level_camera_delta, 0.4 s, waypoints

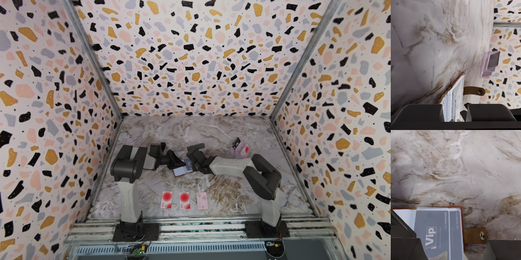R 29 861 465, -19 73 66, 96 -2 29, 23. L -46 860 471, 86 41 32, 36 -91 18, 5. Camera 883, 2 75 66, 100 -3 0

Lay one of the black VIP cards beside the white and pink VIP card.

R500509494495498500501 L498501502500499508501
